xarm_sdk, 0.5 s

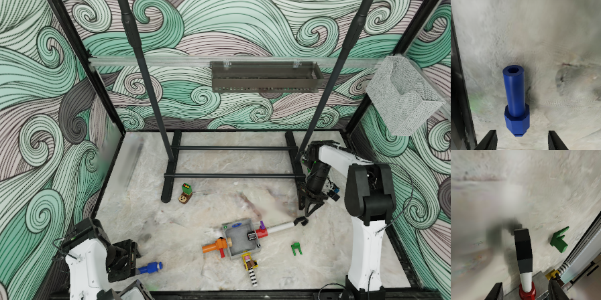R 292 -230 64, -57 25 -78, -82 -19 54, 36. L 114 345 65, 7 -24 -97, 98 19 2, 43. Camera -52 74 844, 63 -1 -78, -1 -100 1
right.set_servo_cartesian([292.0, -230.3, 63.6, 145.5, 18.2, -89.0])
right.set_gripper_position(314)
left.set_servo_cartesian([114.4, 344.5, 65.4, 178.9, 14.6, 100.9])
left.set_gripper_position(373)

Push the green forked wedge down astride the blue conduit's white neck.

right.set_servo_cartesian([292.1, -230.3, 63.8, 145.6, 18.2, -89.0])
left.set_servo_cartesian([112.7, 338.2, 35.6, 179.7, 20.2, 99.1])
left.set_gripper_position(368)
